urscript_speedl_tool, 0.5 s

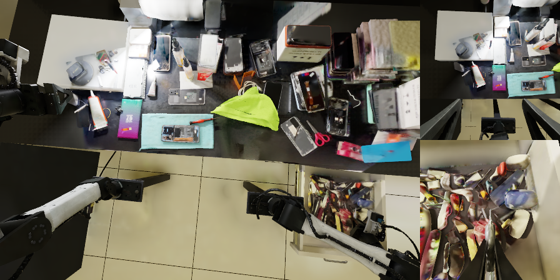R 621 914 -253, 14 85 50, 98 -4 -22, 13. L -426 435 178, 4 87 49, 100 0 -8, 94. Camera 759, -4 99 13, 100 4 0

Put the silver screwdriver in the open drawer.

speedl(in_tool([-0.022, 0.007, 0.023, 0.00, 0.00, 0.00]), a=5) # right
rq_move(255) # right
speedl(in_tool([0.000, 0.000, 0.000, 0.00, 0.00, 0.00]), a=5) # left
rq_move(0) # left
